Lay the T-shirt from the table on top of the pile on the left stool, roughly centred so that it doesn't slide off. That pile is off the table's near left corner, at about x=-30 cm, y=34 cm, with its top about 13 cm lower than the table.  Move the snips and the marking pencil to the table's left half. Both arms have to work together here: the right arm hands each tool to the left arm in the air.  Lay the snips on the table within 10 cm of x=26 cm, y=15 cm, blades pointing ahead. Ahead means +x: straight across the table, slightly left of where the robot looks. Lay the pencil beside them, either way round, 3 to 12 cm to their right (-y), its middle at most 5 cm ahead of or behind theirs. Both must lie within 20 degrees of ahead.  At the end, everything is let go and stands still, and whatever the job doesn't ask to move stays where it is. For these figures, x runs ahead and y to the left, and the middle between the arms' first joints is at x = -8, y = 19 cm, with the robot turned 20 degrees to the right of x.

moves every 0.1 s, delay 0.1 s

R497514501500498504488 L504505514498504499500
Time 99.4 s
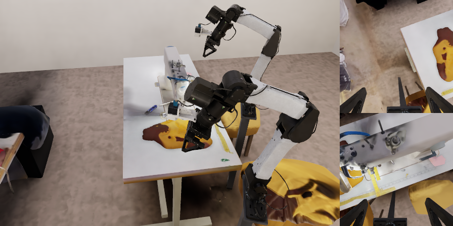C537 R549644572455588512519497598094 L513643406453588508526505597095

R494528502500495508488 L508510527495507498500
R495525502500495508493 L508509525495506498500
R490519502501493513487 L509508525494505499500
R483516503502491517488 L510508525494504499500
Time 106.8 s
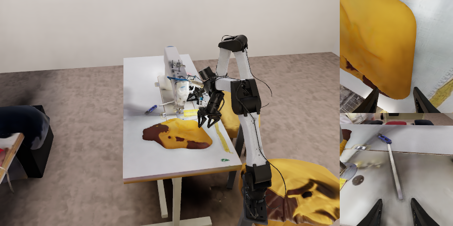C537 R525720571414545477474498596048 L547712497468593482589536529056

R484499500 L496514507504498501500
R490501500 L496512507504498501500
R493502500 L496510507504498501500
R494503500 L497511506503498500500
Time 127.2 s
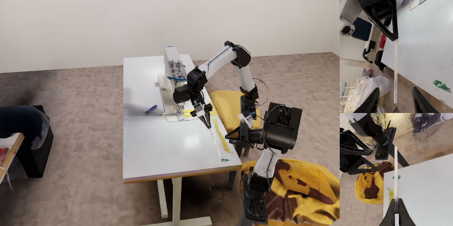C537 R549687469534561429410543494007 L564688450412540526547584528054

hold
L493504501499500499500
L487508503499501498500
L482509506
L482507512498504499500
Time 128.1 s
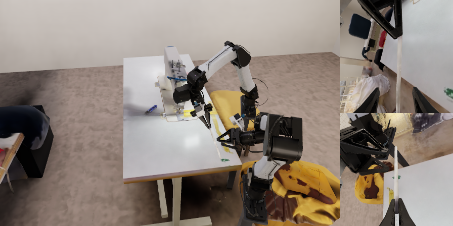C537 R549687469534561429410543494007 L555692450412541524547584528054

L494504512500504499500
L498502512500504499500
L498502512501504498500
L498504512501504497500
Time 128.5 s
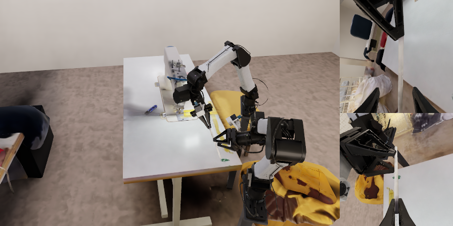C537 R549687469534561429410543494007 L552693451411540523545585526054

L497506510501503497500
L497506511501504497500
L500504512501504497500
L502503511501504497489
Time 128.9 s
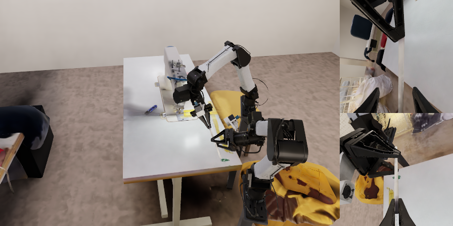C537 R549687469534561429410543494007 L549694451411539523545586526054

L504501511502504497489
L504502509502503497460
L504502508502503496460
L503502508501503496474
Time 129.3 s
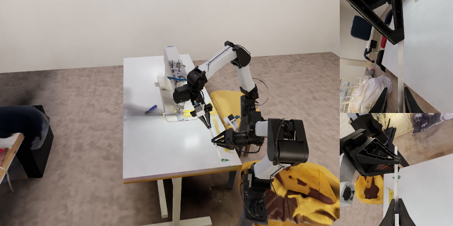C537 R549686469534561428410543494007 L549695452411540524545585526017

R501502501 L502500507502502498494
R501502501 L502500507502502498494
L502499506502502498494
L502499505
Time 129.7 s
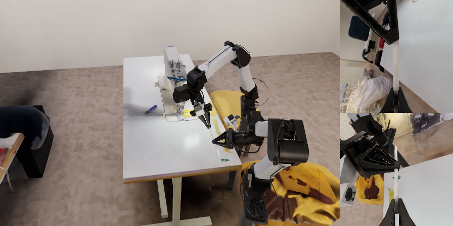C537 R548686469534561428410543494007 L549695453412541525547585525007

L502499504
L502499503
L502499503
L501499503
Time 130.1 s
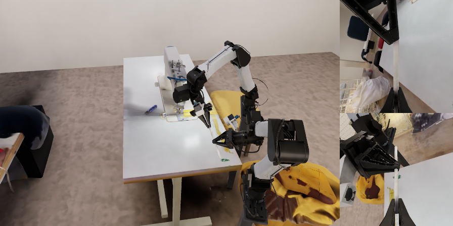C537 R549686469534561429410544495007 L550695453413542525548584525007

L501499502
L500499502
L501499502
L500499502
L500499502
L500499502
L501498502
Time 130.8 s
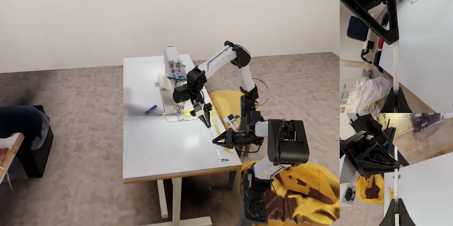C537 R549686470534561429410544495007 L550695453413542526548584525007

L501498501
L500498501
R500501499500500501526 L500498501
R500501499500500501526 L500498501
R499500499500500501520 L500499501
R499498505 L499501496498498501494
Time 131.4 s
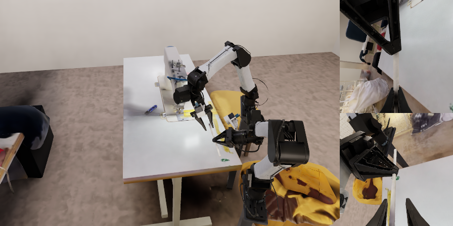C537 R549687468533562429409540492032 L550695455414542528549583527007

R499498507501502497500 L499502494496498502494
R500498506501502496500 L498503493496498502494
R500498506501502497500 L498503492496498502494
R495489515 L498504485498494502494
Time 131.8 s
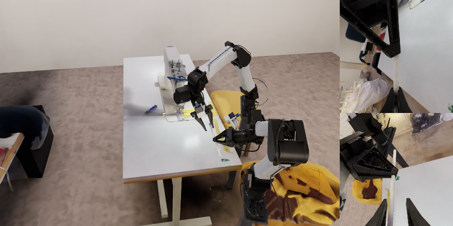C537 R549687468533562429409541493032 L550695455414542528549583527007

R490480523 L499506478500490502494
R491480520 L499505481501492502494
R492475522499499505500 L497505480503489501494
R500474524501498508500 L495505478504487501494
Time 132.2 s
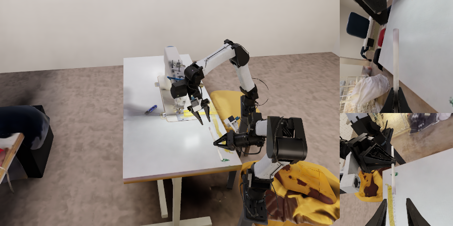C537 R545683475532562428409542497032 L551697451412542522547583529007

R501470526502497511500 L495506477504486501494
R503467531502497516509 L494507476503484502494
R505470537503498519509 L493507475504482502494
R508478536504498518505 L493506477504483502494
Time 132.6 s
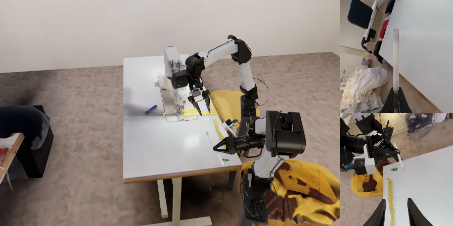C537 R545675483526566429405532496039 L549700446410542511543582537007

R513486537506498517507 L492506476504481502494
R514491538507497517507 L490506475504478502494
R512497531506497513500 L491505478503481501494
R510496530506498514507 L491506477502479501494
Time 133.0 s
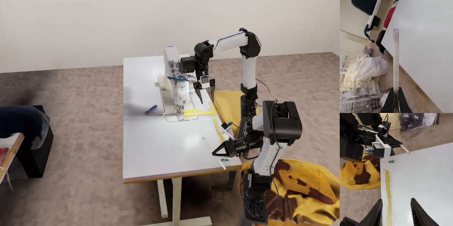C537 R548669495513572432401515497047 L547702442409542497535581548007

R510497529505498514507 L491508475502477500494
R508500521505498510500 L491511475501474498494
R502500512503498507500 L491511474501472497494
R499503503502498503500 L492510477501472497494
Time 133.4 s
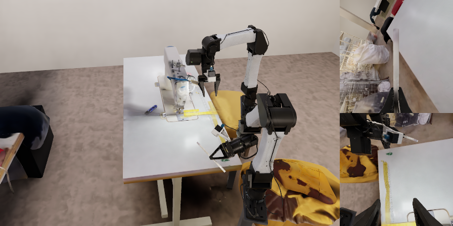C537 R552667503504576435400503497054 L543705438412542478523578558007

R499505501 L492510479501472496494
R499505500 L491509481500472495494
R499504500 L489508483500473493494
R499504500 L485507490501474491494
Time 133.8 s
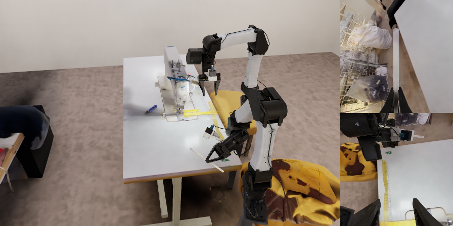C537 R551667504503577436400500496054 L538707437422546458507573567007

R499504499 L484506494502475490494
R499504499 L479504502503477487494
R499503499 L477503507504479485494
R498502500 L485503502501486486494
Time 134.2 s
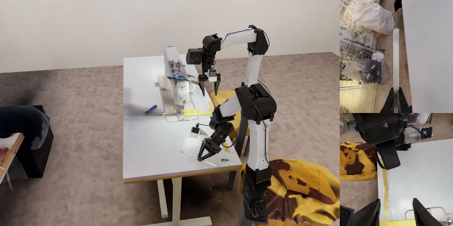C537 R552667504503577436400500495054 L529708441437556445492565576007

R498502500 L486500502500491485494
L486498502499493484494
L480495508501492484494
L476491509503492484494
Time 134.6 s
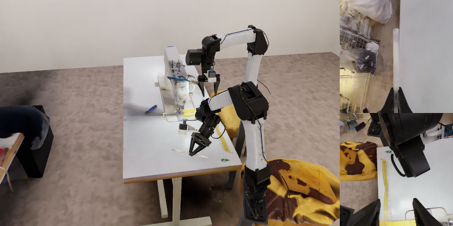C537 R551668504504577437400501495054 L520706447449566445486557581007

L477490507503494482494
L478488506504495481494
L490495499500498484494
L500507507503499483494
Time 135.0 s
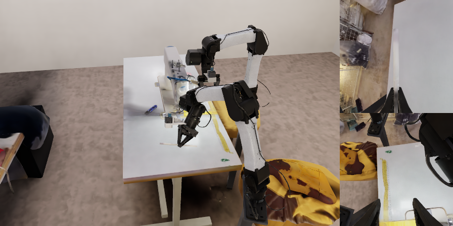C537 R551668504504577436400501495054 L508699454458576450483548586007

L508518517507499480494
L508523530512499483494
L508524536515499488494
L510523531514500491494
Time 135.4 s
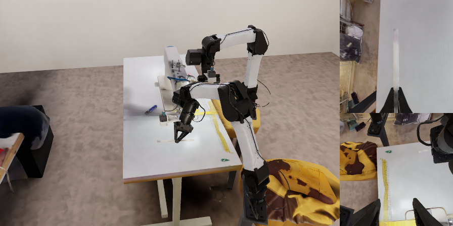C537 R551668504504577436400501495054 L506701462467585458486540591007

L510522537516501494494
L511521543518502497494
L511518542517502498494
L513522541517502498494
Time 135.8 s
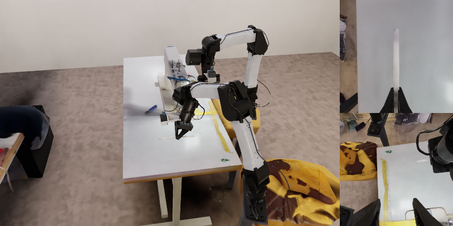C537 R551668504504577436400501495054 L508704473469591473488524596007

L515527539518502498494
L513525527513501498494
L509528519510501498494
L502529514508500499494
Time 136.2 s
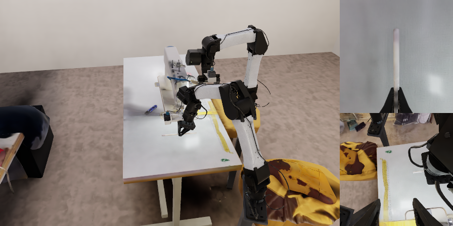C537 R551668504504577436400501495054 L511709484468594488490510599007

L502532506505500499494
L503533502
L504528499
L504522499499501497494
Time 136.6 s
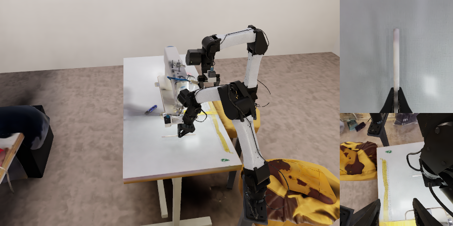C537 R551668504504577436400501495054 L511714486466594493489504599007

L505517498499501497494
L505515497499501496494
L506514497498501496520
L506514496498501496520
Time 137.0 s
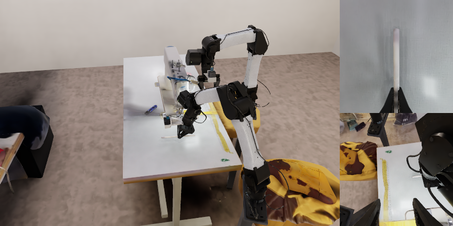C537 R551668504504577436400501495054 L511716487466594494489502599009

L506514495498501496515
L506514495498501496500
L506512495498501497500
L504509496498501497500
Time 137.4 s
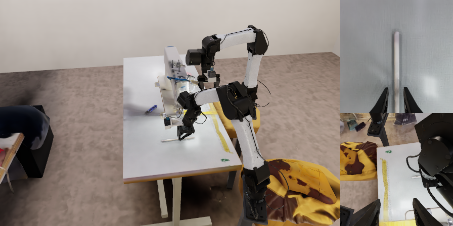C537 R551668504504577436400501495054 L511718487467594494490503599026

L502503498
hold
L501493500
L501489500
L500486500
L500483500
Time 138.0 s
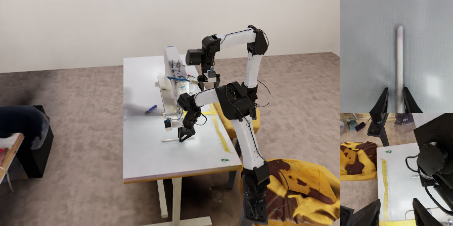C537 R551668504504577436400501495054 L512719486469595493490504599026

L499480501
L498478502
L498476503
L497476503
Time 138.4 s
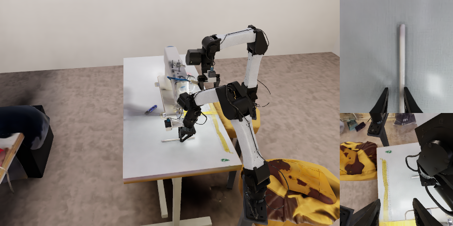C537 R551668504504577436400501495054 L513719485471595491490506599026

L497477503502500502500
L497479503502500502500
L497480503502500503500
L496480504503500503500
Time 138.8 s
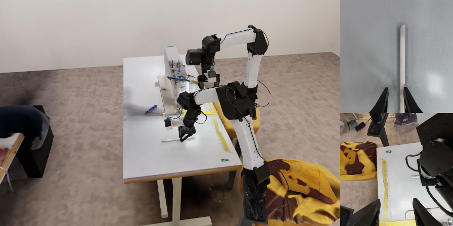C537 R551668504504577436400501495054 L513718485471595490490507599026

L496480504503500503500
L496481504503500503500
L497484503502500503500
L498491501
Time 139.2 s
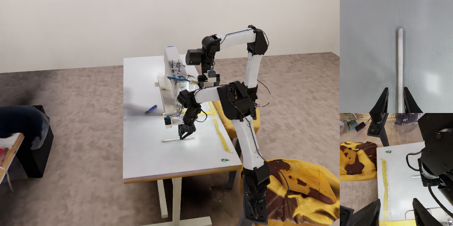C537 R551668504504577436400501495054 L513714486470595492490505599026

L499498499
L499502498
L499503498
L499503499
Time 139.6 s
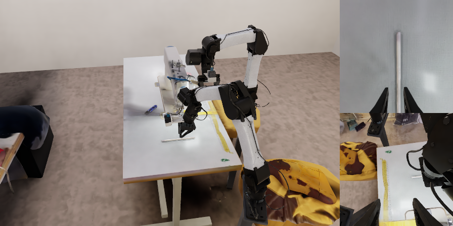C537 R551668504504577436400501495054 L512712486469595493490504599026

L499503500
L500503500
L500503500
L500503500
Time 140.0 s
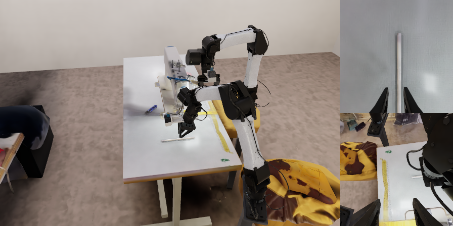C537 R551668504504577436400501495054 L512712486468595492490505599026

L500503500
L500503500
L495493505502506502500
L490484510504512505500
L484481516506518509500
L481478520508523511500
L478479521509525513510
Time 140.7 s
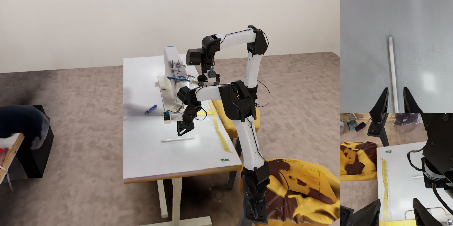C537 R551668504504577436400501495054 L511710489464593498500502600026

L475481522510525514510
L473485524511526514513
L474486526511527514508
L475484528512528514511
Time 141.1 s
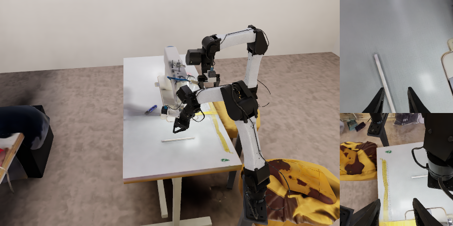C537 R551668504504577436400501495054 L506708493456589512523499597040

L476481530513528515507
L476479531514528515511
L476478532514528516508
L476478532515529516511
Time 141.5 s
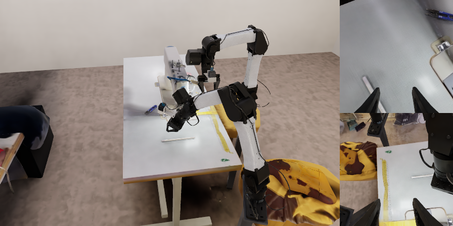C537 R551668504504577436400501495054 L500707499452583529546495589054

L478481531514529516507
L479486531513529516511
L481492530512529516508
L483498531512530515511
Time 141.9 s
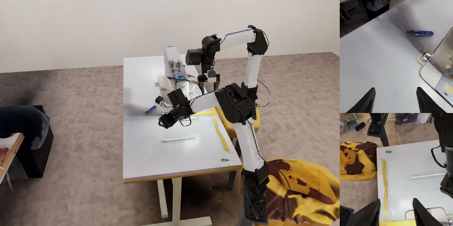C537 R551668504504577436400501495054 L494702505450571549566495575068

L483499531512530515507
L482495534513530516507
L480489537514530517500
L480487540514527517500
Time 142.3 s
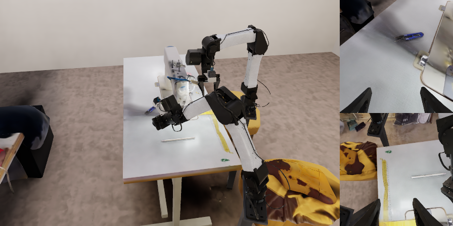C537 R551668504504577436400501495054 L489706510457564564582497557079

L483490538512522514500
L487494534510518511500
L493495525508514508500
L495497520507510506500
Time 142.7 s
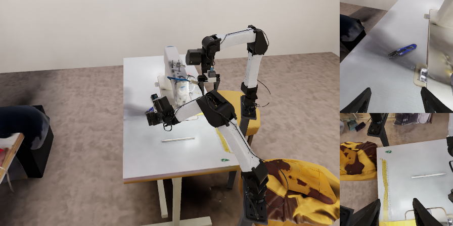C537 R551668504504577436400501495054 L484706520463554576591503542080

L497498517506507504500
L496498517506506504500
L497500516505505503500
L499500515505505503500
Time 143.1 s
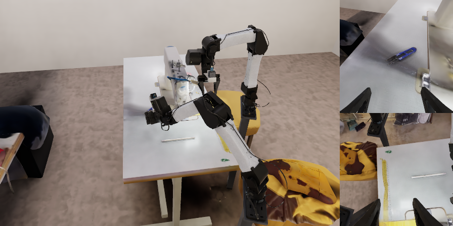C537 R551668504504577436400501495054 L482707523465552578592504539080

L499500515504505502500
L500500515504505502500
L501501515504505502500
L504502512503505501500
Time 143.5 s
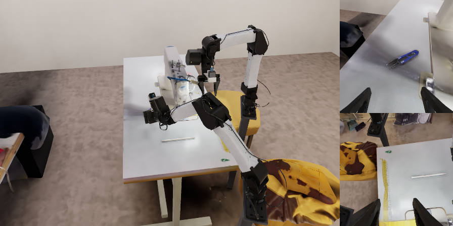C537 R551668504504577436400501495054 L480707525464551578592505539080

L505503510503505501500
L505502508503504501500
L505501508503504501500
L505501508503504501500
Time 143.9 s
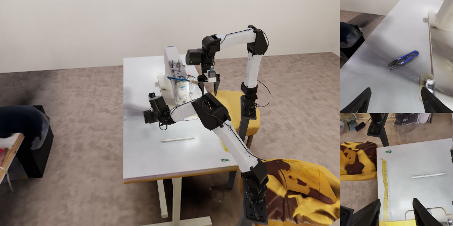C537 R551668504504577436400501495054 L480708526464551578592505539080

L504501508503504501500
L504500507503504501500
L502498506503503501500
L501495504502502502500
L500494503
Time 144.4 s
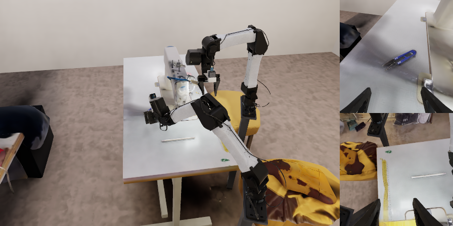C537 R551668504504577436400501495054 L481709527466550580593504537080

L500496501
L500498500
hold
hold
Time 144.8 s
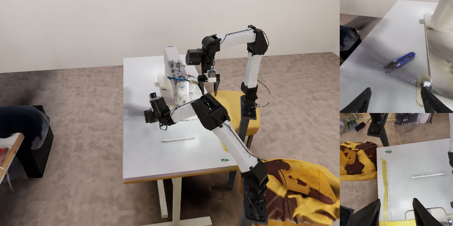C537 R551668504504577436400501495054 L481708528466548581593505536080

hold
L496504510500503500508
L492508521501505500508
L489516530500506499508
L494527529498506497500
L499532522496505495500
